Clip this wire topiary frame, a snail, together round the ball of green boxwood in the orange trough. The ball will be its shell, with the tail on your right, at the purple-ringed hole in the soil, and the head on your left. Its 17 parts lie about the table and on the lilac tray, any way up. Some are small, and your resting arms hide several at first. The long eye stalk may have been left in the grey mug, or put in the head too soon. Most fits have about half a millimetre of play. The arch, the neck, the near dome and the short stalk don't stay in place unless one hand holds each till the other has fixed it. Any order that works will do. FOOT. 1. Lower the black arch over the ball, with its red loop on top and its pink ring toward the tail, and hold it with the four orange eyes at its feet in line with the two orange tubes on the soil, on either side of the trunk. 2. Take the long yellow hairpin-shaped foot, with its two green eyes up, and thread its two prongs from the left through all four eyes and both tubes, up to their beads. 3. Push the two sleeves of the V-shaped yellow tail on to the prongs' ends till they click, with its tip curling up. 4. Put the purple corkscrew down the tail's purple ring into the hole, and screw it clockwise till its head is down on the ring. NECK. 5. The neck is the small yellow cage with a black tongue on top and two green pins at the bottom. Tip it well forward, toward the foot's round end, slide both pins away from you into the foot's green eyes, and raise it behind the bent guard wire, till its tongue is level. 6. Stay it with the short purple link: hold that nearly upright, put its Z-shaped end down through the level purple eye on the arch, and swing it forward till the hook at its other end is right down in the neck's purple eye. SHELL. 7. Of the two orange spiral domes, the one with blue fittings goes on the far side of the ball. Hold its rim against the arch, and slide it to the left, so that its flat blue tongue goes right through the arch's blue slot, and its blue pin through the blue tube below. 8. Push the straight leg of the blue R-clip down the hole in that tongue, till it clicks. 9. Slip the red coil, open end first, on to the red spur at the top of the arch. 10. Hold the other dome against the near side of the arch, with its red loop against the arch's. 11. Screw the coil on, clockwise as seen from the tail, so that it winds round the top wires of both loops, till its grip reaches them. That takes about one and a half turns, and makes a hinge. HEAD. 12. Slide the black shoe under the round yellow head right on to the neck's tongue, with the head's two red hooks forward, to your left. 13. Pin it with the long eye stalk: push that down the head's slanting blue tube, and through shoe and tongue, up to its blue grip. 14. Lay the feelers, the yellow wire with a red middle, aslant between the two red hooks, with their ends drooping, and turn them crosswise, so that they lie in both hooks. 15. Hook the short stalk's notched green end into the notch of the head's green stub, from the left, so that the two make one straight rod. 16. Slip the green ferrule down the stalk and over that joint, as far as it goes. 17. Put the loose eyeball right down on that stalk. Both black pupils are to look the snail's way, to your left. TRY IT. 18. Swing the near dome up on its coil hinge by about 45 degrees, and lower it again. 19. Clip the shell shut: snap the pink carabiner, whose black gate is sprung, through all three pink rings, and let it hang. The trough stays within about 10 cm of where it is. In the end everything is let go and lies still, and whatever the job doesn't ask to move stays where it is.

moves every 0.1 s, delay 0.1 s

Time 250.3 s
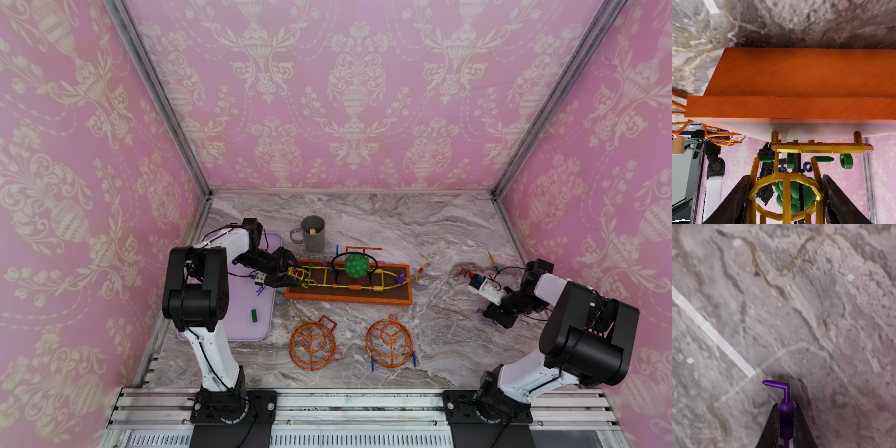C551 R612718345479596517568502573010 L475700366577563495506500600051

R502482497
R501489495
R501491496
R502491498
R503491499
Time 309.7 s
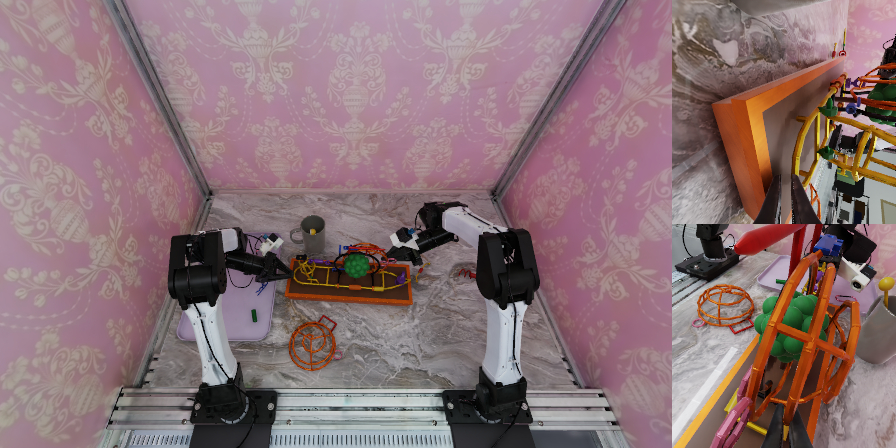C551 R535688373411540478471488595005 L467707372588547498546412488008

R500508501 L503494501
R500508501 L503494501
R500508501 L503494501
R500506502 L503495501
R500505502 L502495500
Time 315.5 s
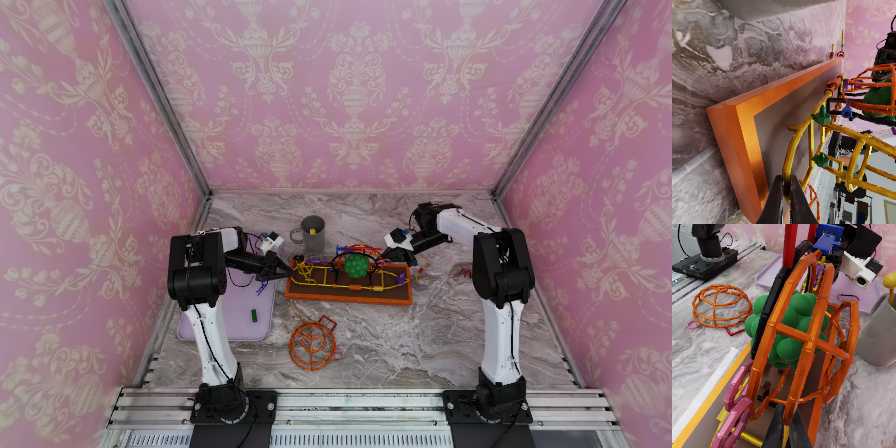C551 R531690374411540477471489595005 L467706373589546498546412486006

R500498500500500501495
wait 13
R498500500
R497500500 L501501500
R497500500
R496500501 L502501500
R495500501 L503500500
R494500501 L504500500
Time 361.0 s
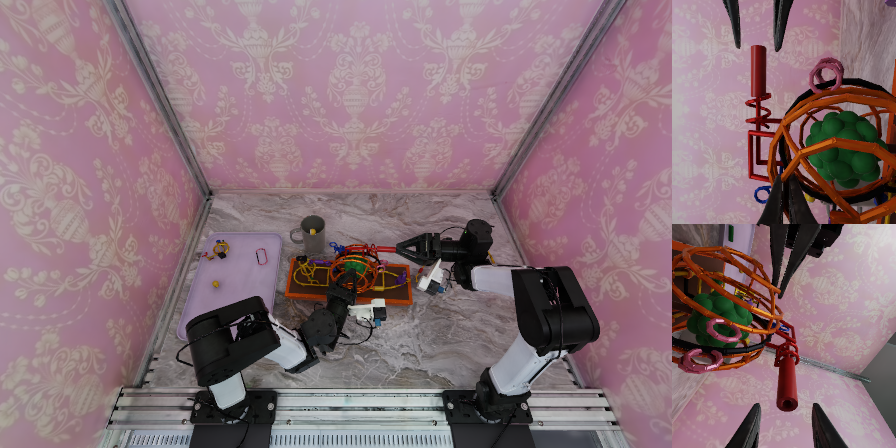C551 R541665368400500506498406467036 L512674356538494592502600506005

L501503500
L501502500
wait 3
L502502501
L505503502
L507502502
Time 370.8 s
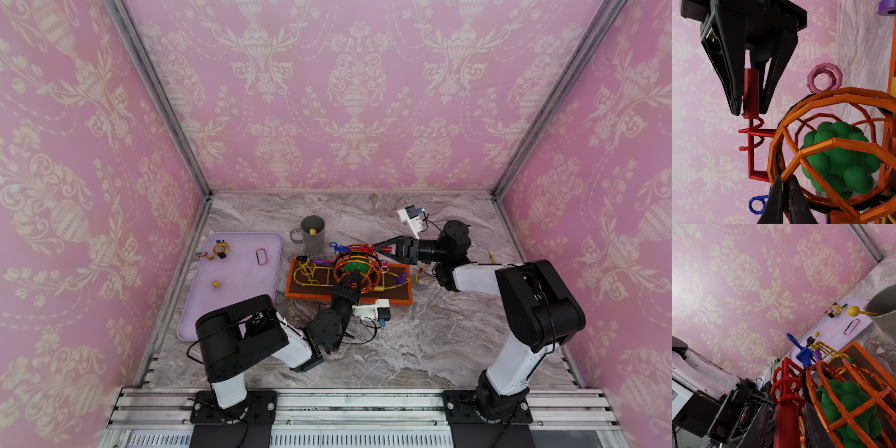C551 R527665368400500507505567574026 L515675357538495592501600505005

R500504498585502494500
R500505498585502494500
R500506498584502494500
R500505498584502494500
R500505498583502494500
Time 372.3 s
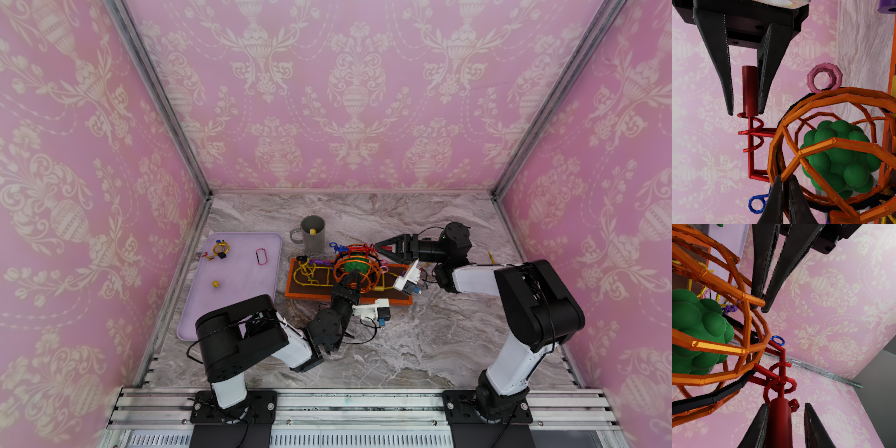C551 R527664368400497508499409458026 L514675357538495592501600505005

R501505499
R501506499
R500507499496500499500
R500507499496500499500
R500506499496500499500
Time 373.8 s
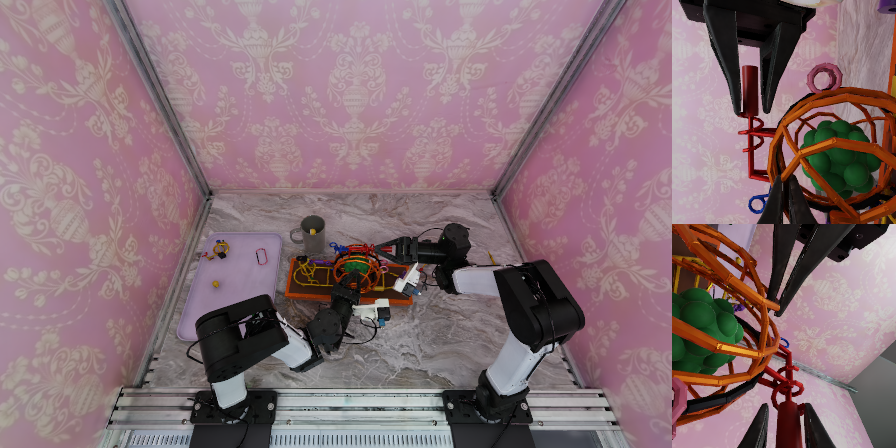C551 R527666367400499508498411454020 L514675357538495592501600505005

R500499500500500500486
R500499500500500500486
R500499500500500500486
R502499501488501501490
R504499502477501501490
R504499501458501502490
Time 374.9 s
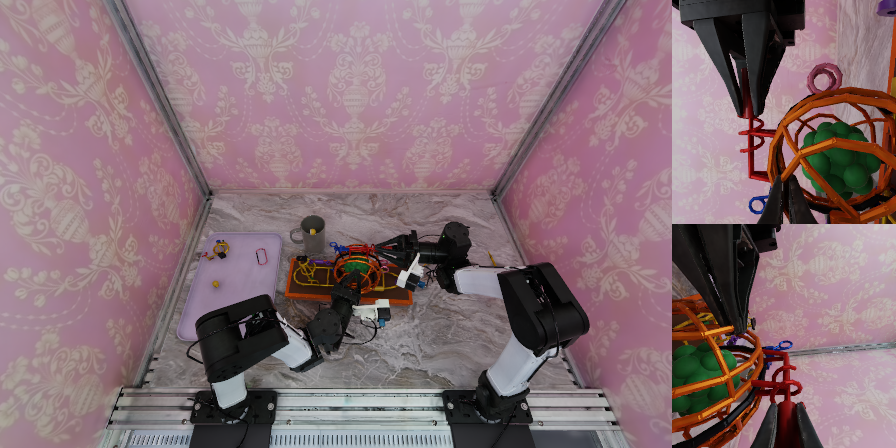C551 R527665367400500508501401512014 L515675357539495592501600505005

R499500501419499504490
R499500501419499504490
R499501500419498504490
R498501500418499504490
R498501500418498504490
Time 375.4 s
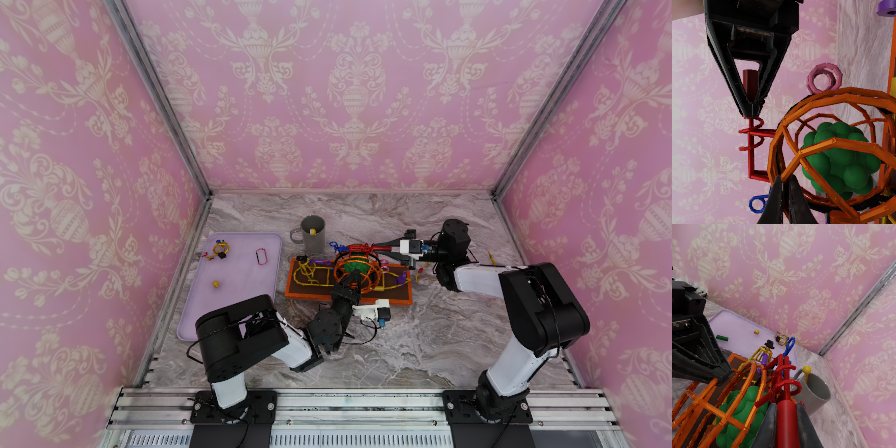C551 R527665368400501508506449586014 L515675357539495592501600505005

R498501500418498505490
R497501500419498505490
R497501501420498505490
R497501501421498505490
R497501501421497505490
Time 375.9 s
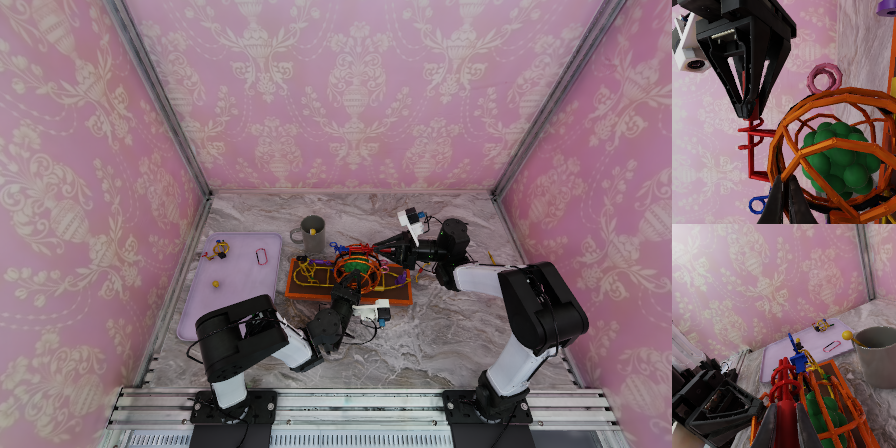C551 R526665368400502507507541591014 L515675357539495592501600505005

R497501501422497505490
R496501500422497505490
R496501500425497505490
R496501500428498505490
R497500499439498504490
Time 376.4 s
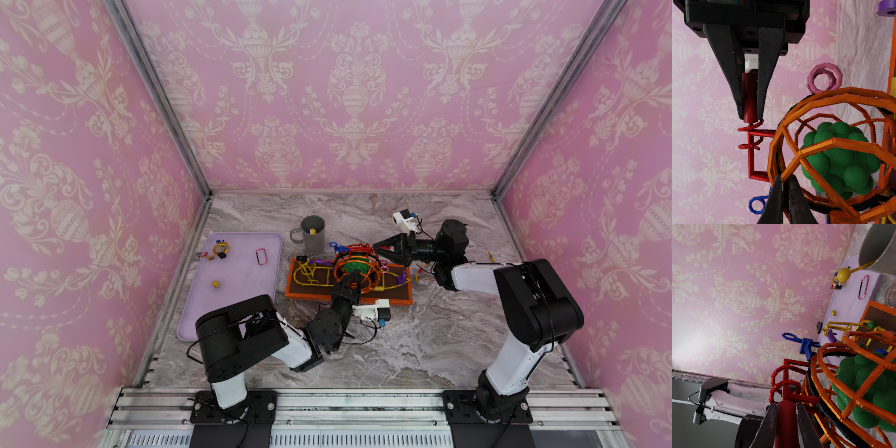C551 R526665368400500506501599511014 L515675357539495592501600505005

R497500499450498503490
R498500499468498502490
R498500499482498502490
R498499499492499501490
R498499499497499501490
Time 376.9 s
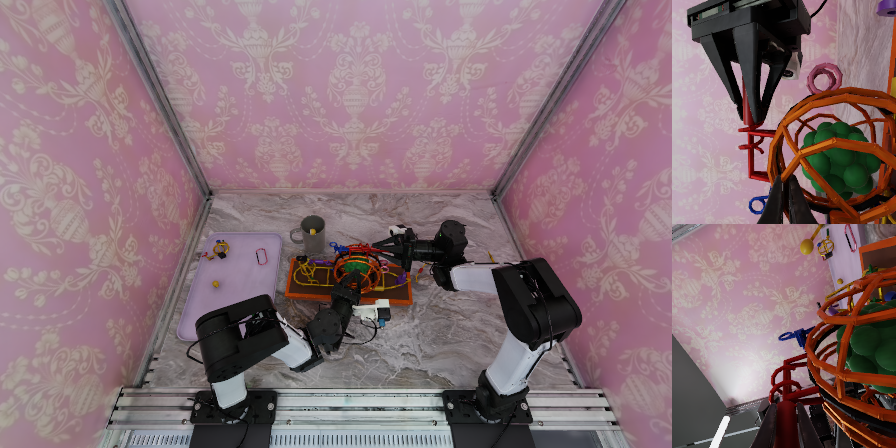C551 R525666368400500506498592461015 L515675357539495592501600505005

hold
hold
hold
hold
hold
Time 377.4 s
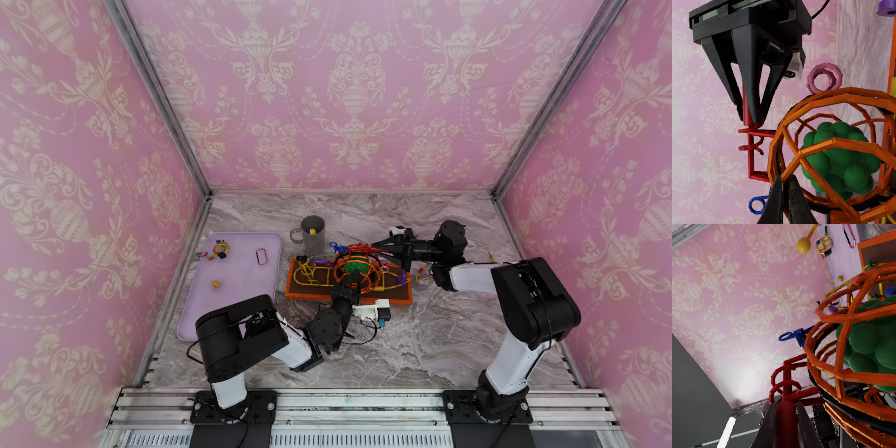C551 R525666368400500505497591458015 L515675357539495592501600505005

hold
hold
R500499500501499500514
R500499500500499500512
R500499500500500500510
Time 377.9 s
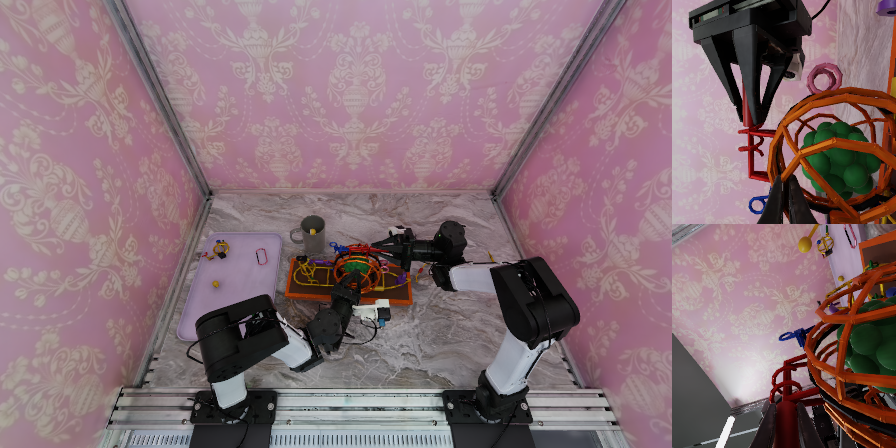C551 R525666368400499505497591459021 L515675357538495592501600505005

R501498501
R501498501
R501498501
R501498501509500500500
R501498500518500499500
R500498500534501499500
R500498500547501498500
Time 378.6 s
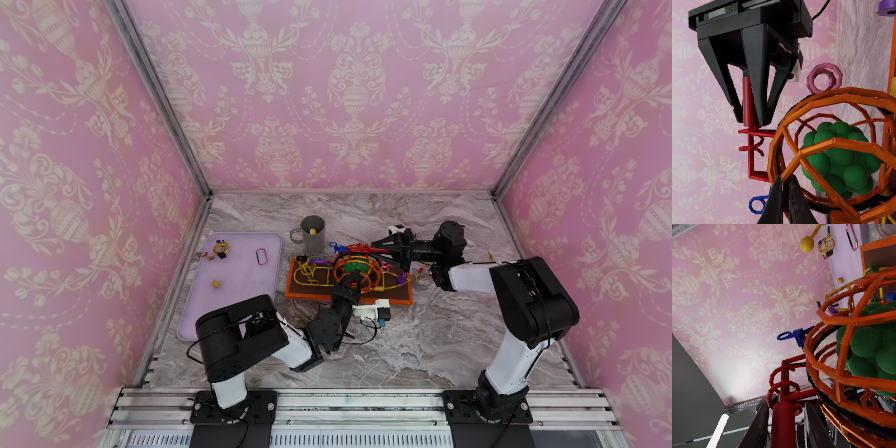C551 R524666368400499505498593463026 L515675357538495592501600505005

R501498500561502497500
R501498500570502497500
R501497500576502496500
R501497499580502496500
R501497499581502496500
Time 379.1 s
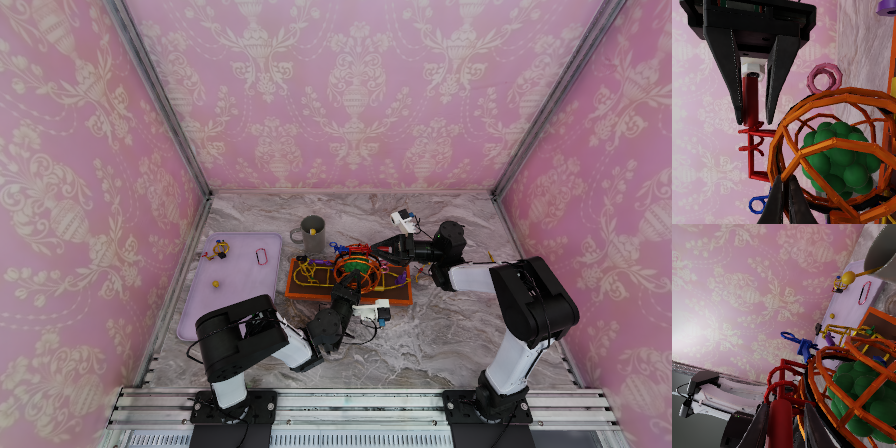C551 R524666368400500505502593538026 L515675357538495592501600505005

R501496499582502496500
R501495499574502496500
R501496499566502496500
R501495499552502497500
R501494499541502498500
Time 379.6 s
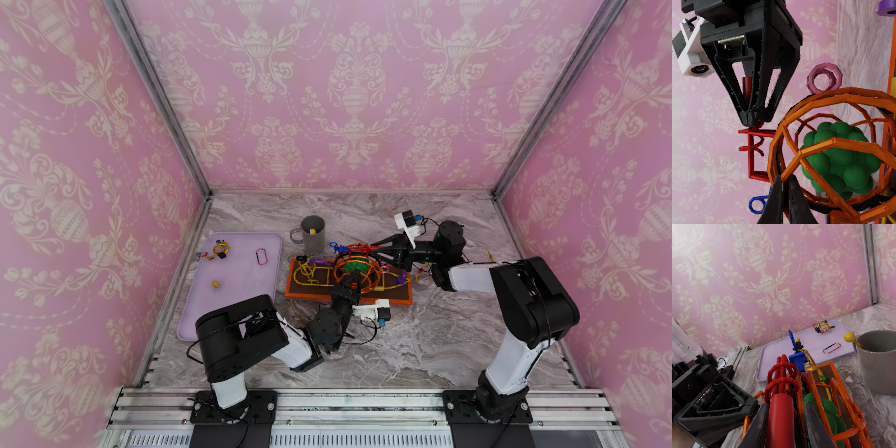C551 R524667368400501505505530595026 L515675357538495592501600505005

R501494499526502499500
R501495499515502499500
R501495499508502499500
R501495499504502500500
R501495499
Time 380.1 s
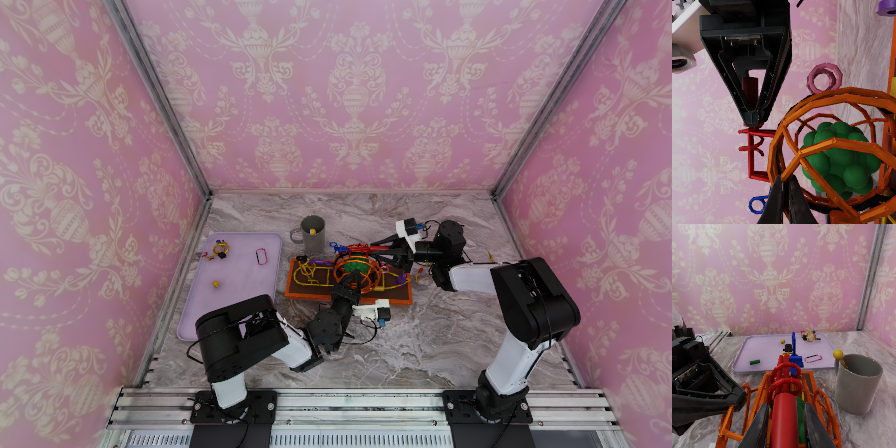C551 R525667368400501506506503600026 L515675357538495592501600505005

R501496499
R500496499
R500498499
hold
R500503499
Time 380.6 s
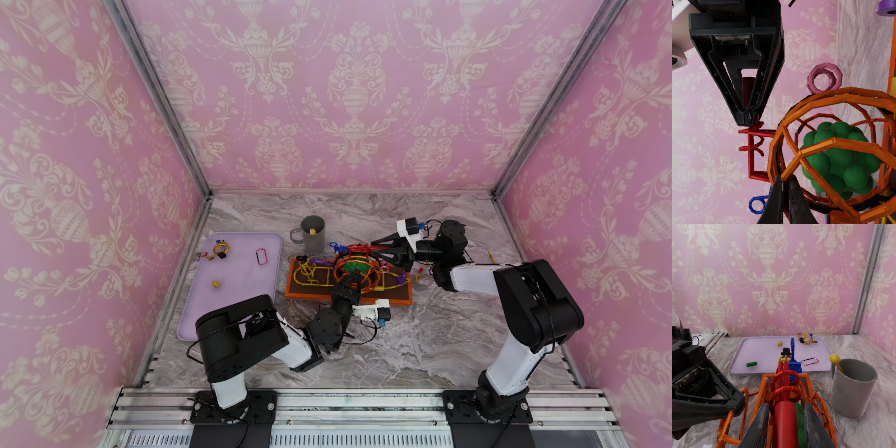C551 R525665368400500507507500600026 L515675357538495592501600505005

R500502499
hold
hold
hold
hold
R500500500500500500474
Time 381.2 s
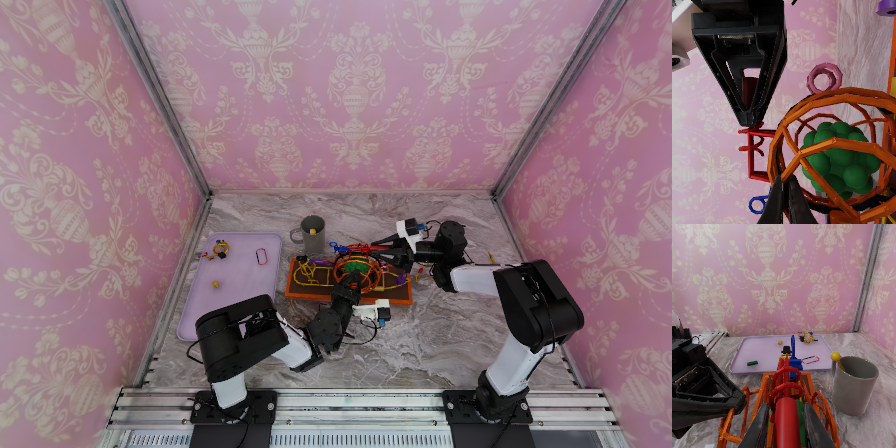C551 R525666368400500507507501600026 L515675357538495592501600505005

R500500500500500500474
R500500500500500500486
R500500500500499500486
R500500500500500500486
R500500500489500500490
R500500500477500501490
R500500500459500502490
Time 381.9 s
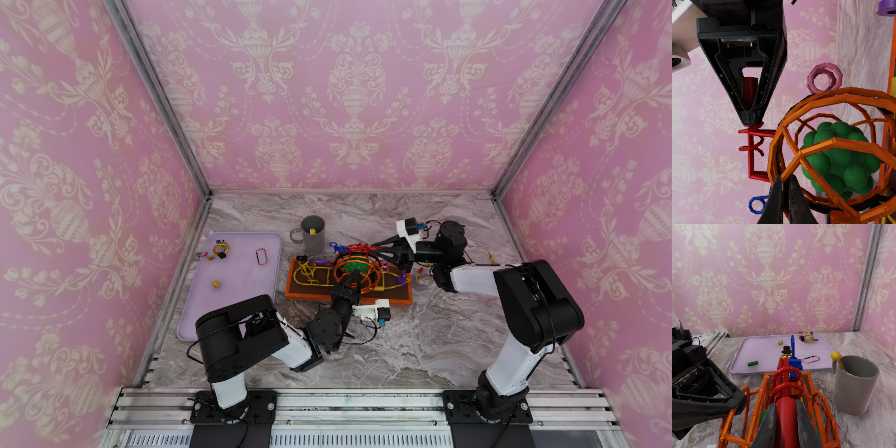C551 R525666368400500508508502600015 L515675357538495592501600505005

R500500500445500503490
R499500500434500504490
R499500500428500505490
R498499500425500505490
R498500500424500505490
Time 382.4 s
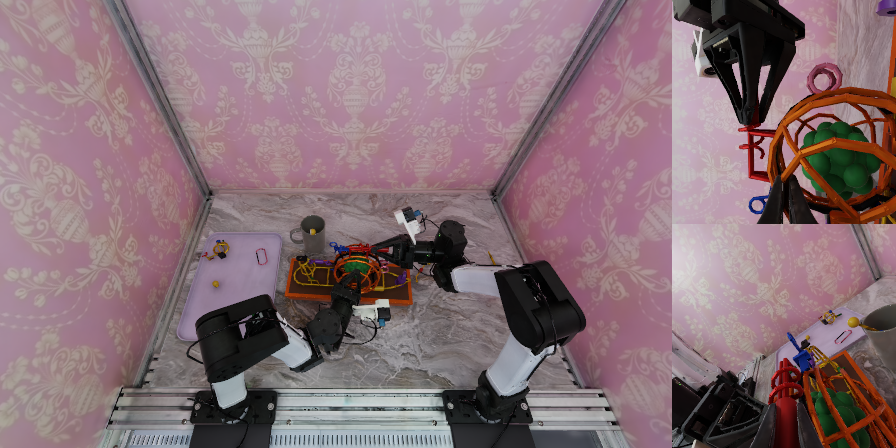C551 R525666368400501508506567574015 L515675357538495592501600505005

R497499500426500504490
R497500500427499504490
R497500500438499504490
R497500501449499503490
R497500501467499502490
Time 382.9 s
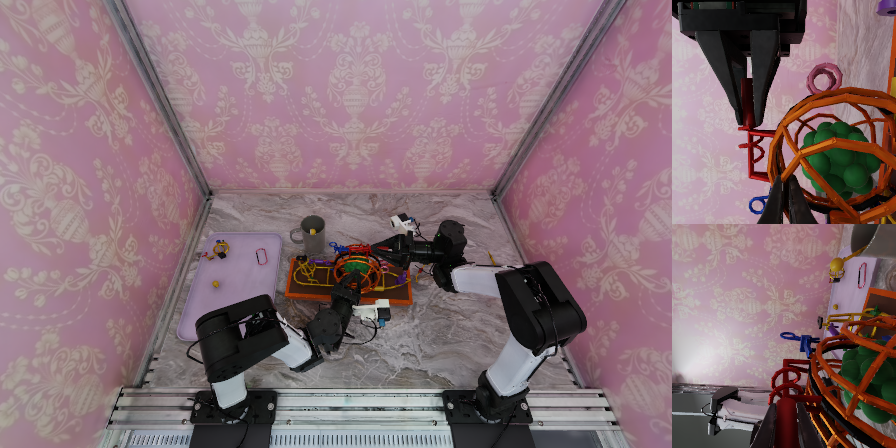C551 R524665367400501507501600500015 L515675357538495592501600505005

R497500500481499501490
R497500500490499501490
R497500500494499500490
R497500500497499500490
R497500500
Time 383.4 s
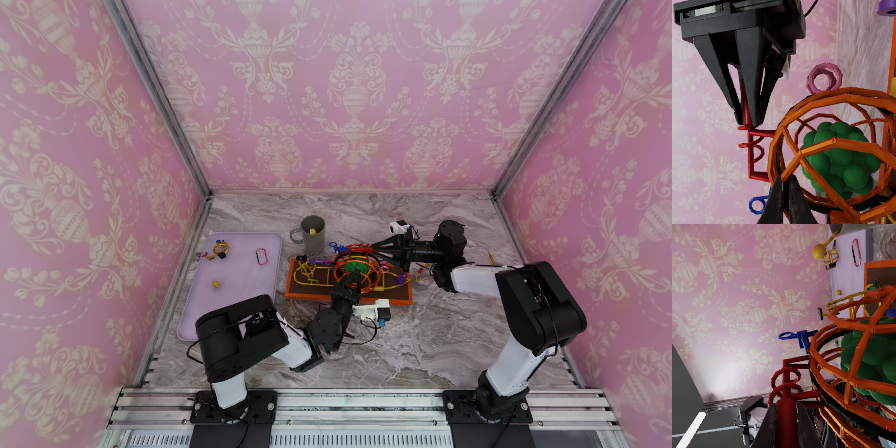C551 R524665367400501507500598478015 L515675357538495592501600505005

R497500500
hold
hold
hold
hold
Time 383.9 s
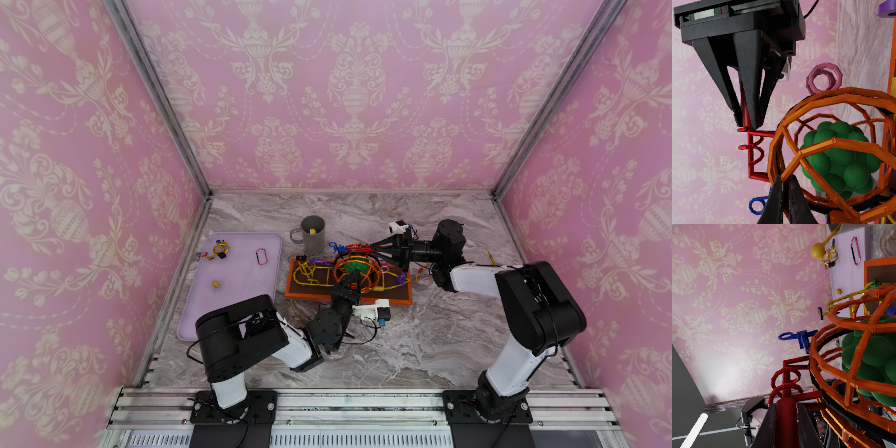C551 R524665368400502507500597476015 L515675357538495592501600505005

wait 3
L500498499497500500496
L500497497493501501496
L499495496488501501496
L499493495484501500496
L500494496480501501496
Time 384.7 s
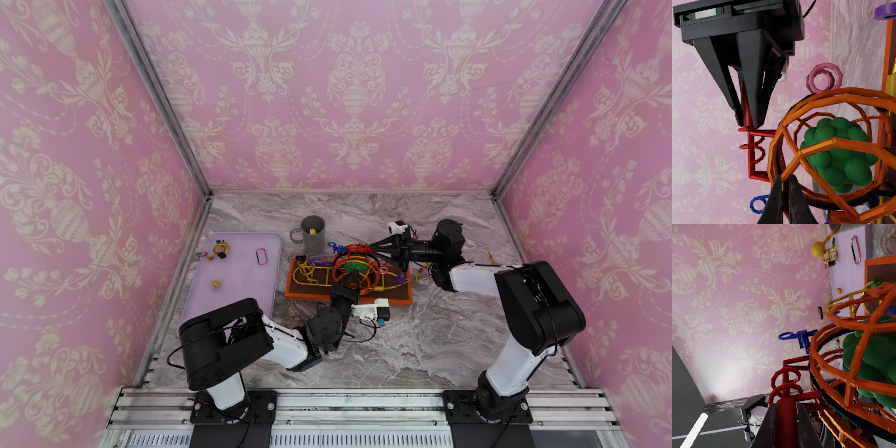C551 R523665367400502506500597476015 L514674356538501592500600499005

R502501502 L501497497478500501496
R502500502 L501497496477501502496
R502500501 L501497495476501502496
R502501501 L500496495474501502496
R502501501 L499496494472502502496
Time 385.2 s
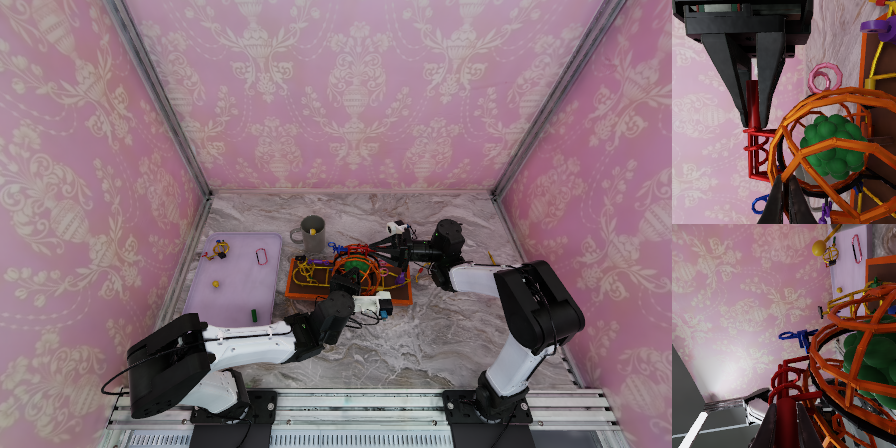C551 R523665367400501506500597477015 L514670355538521590499598478005

L499496494473502501496
L499497493475502501496
L498500493482502500496
L498503494488502500496
L498504494493502500496
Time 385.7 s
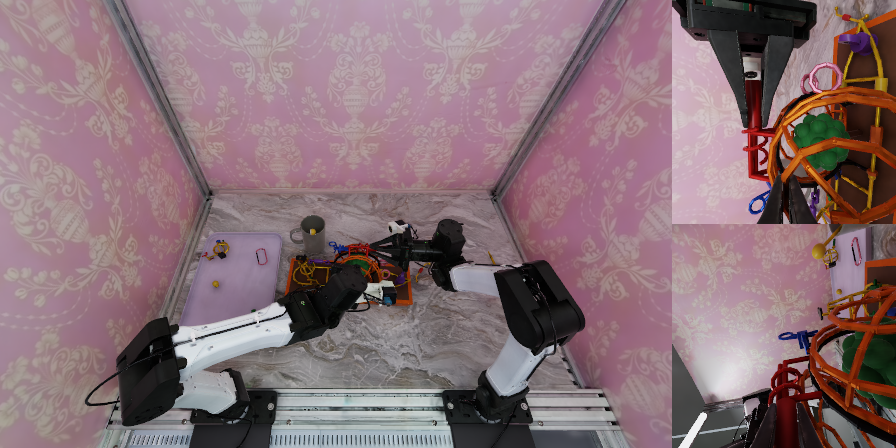C551 R524665368400502507500597477015 L514666354537546581497588452005

L498504495494501500496
L498504496495501501496
L498503497496501501496
L498503497497501501496
L498502498
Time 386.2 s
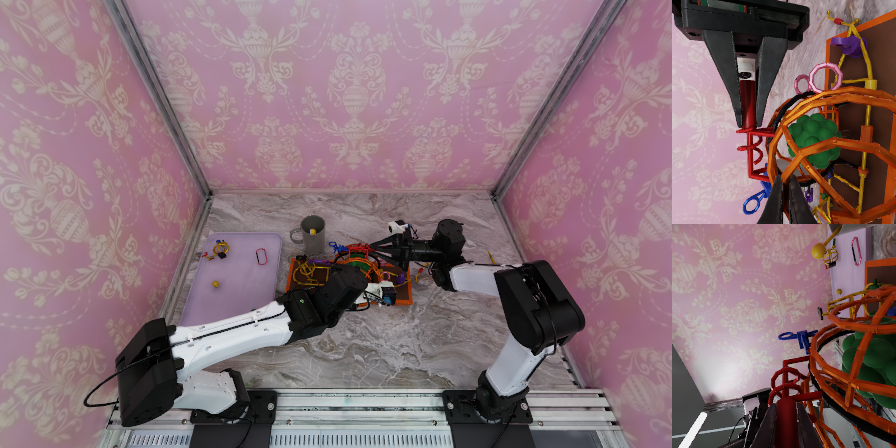C551 R524665368400502507500597477015 L514667354537548579497586449005

L499498500
L499498500
L500498500
L500498500
L500498500
L500498500
L500498500
L500498501
L499498501
L501501500507500499496
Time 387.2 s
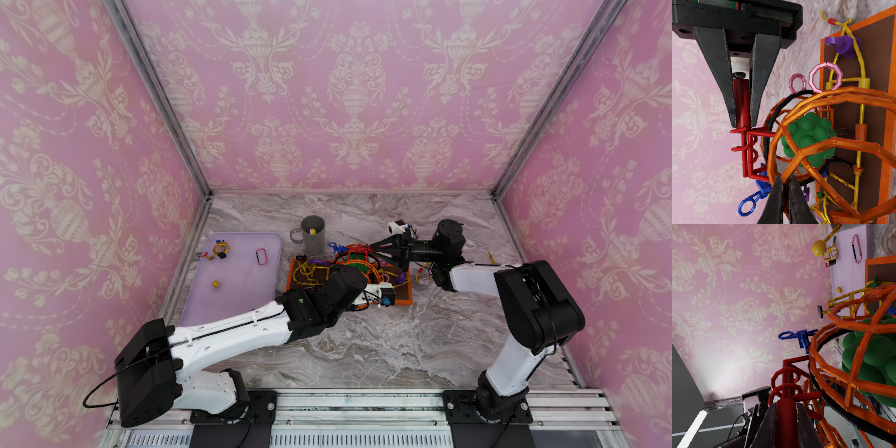C551 R523665367400501506500597477015 L514668353538551578496585447005

L502503500513500498496
L501507501520500498496
L501508502525500498496
L501508504526500499496
L502508505526499500496
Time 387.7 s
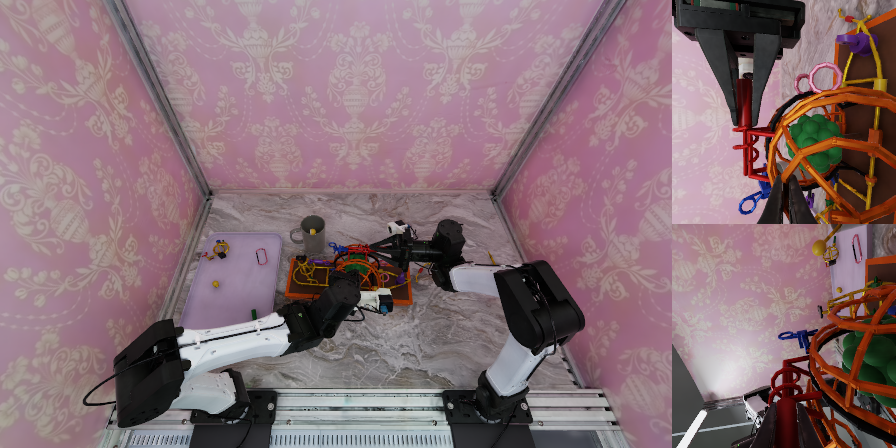C551 R523665367400501506500597477015 L513670353539535585499592462005

L502508506525499500496
L501506506525499500496
L500505505524499499496
L499504505522499500496
L499502502516500500496
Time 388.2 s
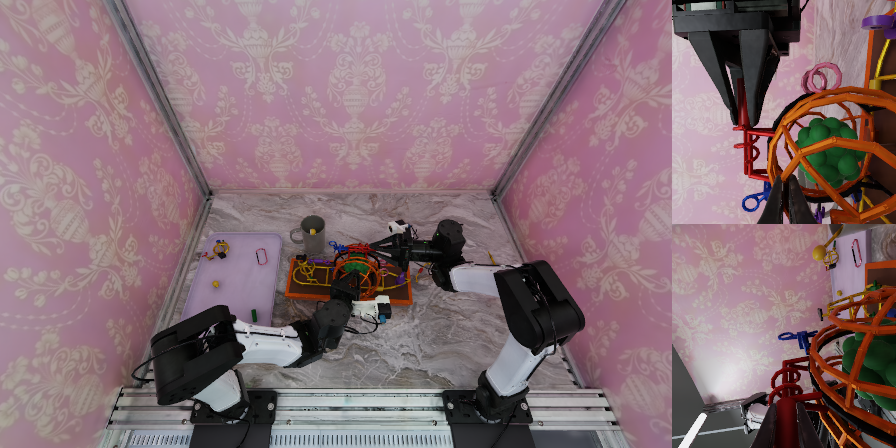C551 R524665368400501508500597477015 L514674356538509592501599490005

R499500498 L498501501513500500496
L499501500511501500496
L498500499509501500514
L498499499506501500506
L497498498504501500500
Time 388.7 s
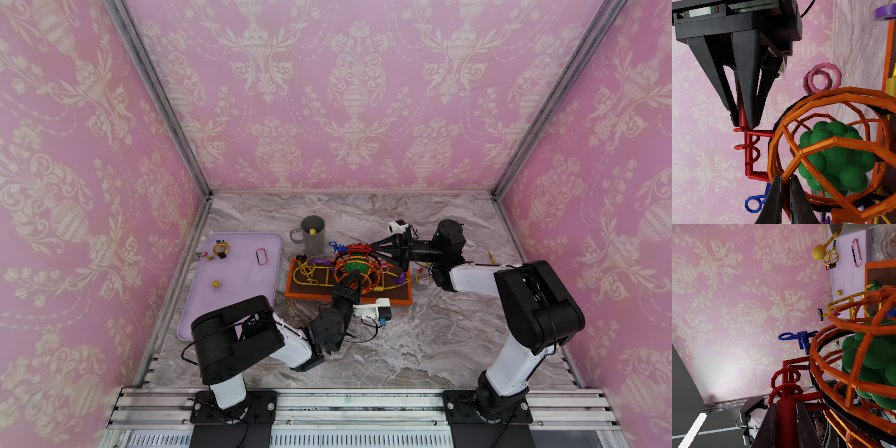C551 R524665368400501507500597477015 L515675357537497593502600502011

L497499498503501500500
L497500499
L497501499
L498500500
L498502501501500500506
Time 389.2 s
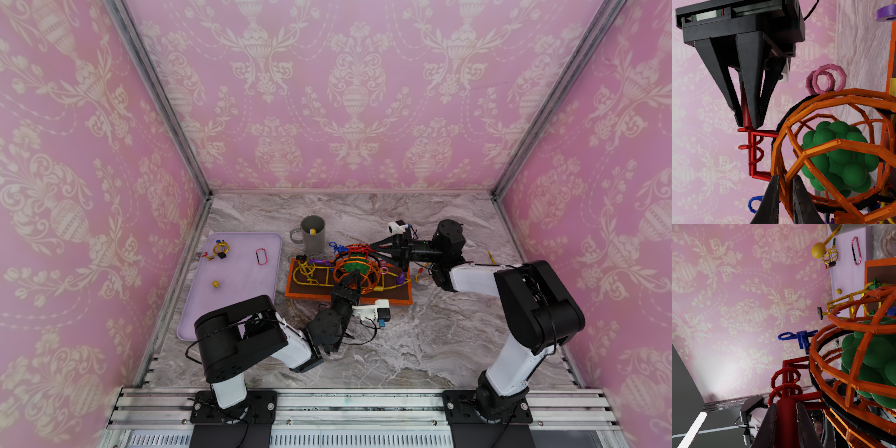C551 R524665368400501507500597477015 L514675356538495592501600505011

L499504502500500500506
L500507503500499500508
L500508503
L500506502
L500503502
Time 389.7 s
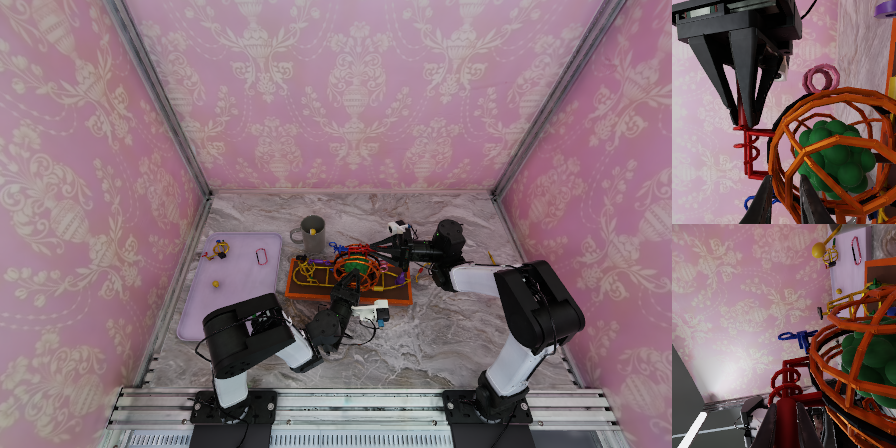C551 R524665368400501507500597477015 L514677357538494592502600506020

hold
L501503501
L501504501
L501504501
L501504501
L501503501
L501503501
L501502501
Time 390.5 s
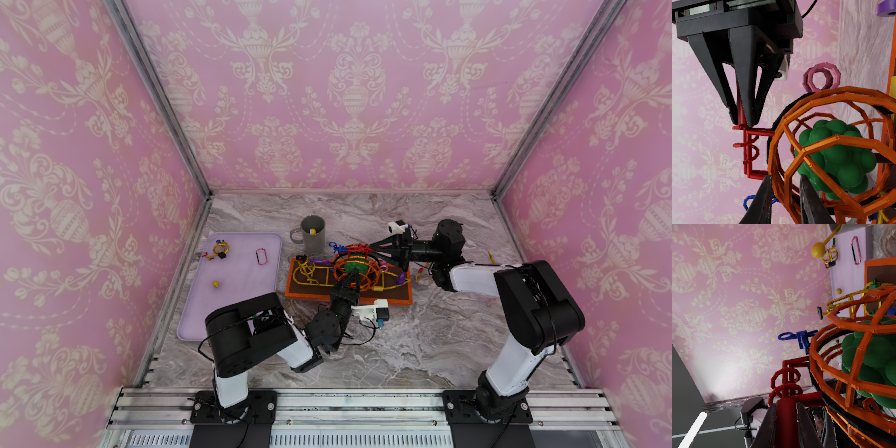C551 R523665368400502506500597477015 L514677357538493592502600506020

hold
hold
hold
hold
hold
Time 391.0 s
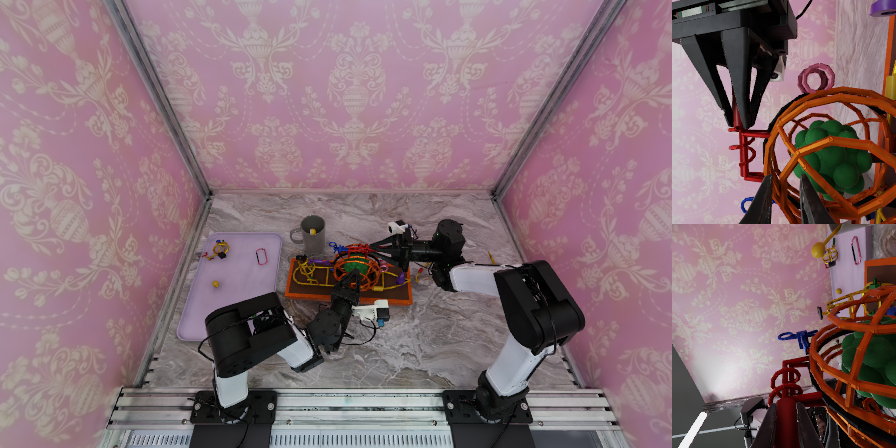C551 R523665368400502506500597477015 L514677357538494592501600506020

hold
L499499490497500500500
L499499481495501500500
L498500475492500500500
L496502473490500500500
L494514484488498501500
L493523493487497503500
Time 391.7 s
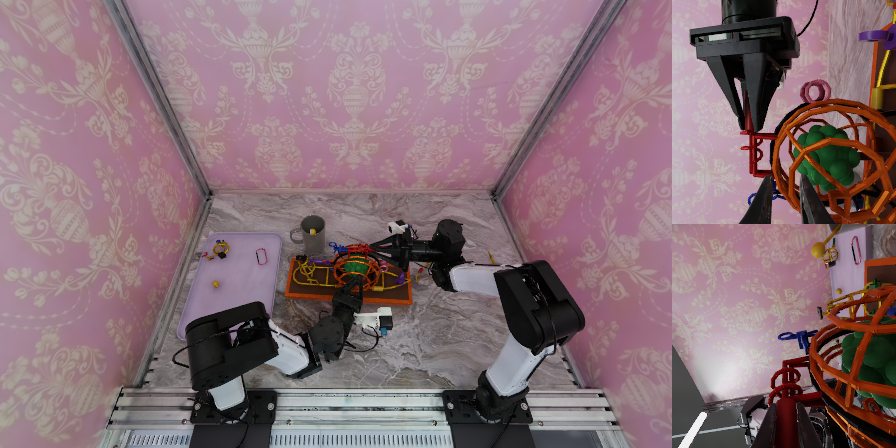C551 R523665368400502506500597477015 L516676351541500591502600499020

L494525498488497504500
L495519501491498503500
L497510503494498500500
L499503503497499498500
L500499505498499497500
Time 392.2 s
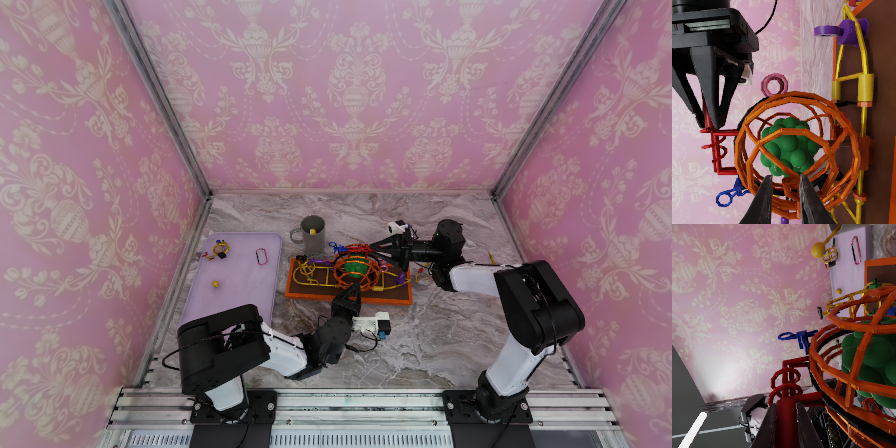C551 R523665368400502506500597477015 L514684350538513592497599487020

L500499506
L501499505
L501500507
L502501509
L502501508
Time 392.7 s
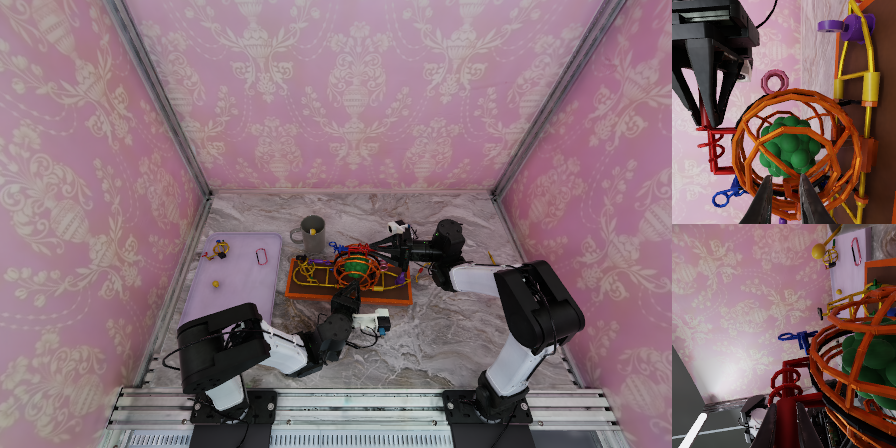C551 R523665368400502507500597477015 L514684352537514592499599486020

L503500502
L503499499
L503498499
L502498499
L502498499
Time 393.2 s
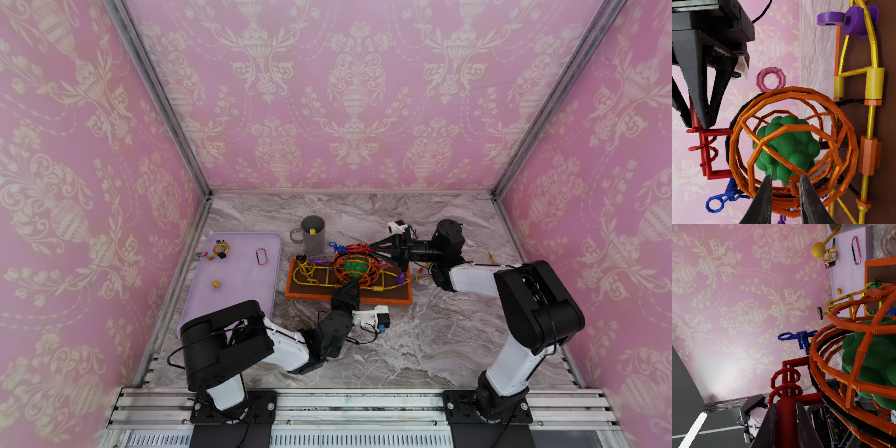C551 R523665368400502507500597477015 L514685354536514592498599485020

L502498500
L502498500
L501498500
hold
hold
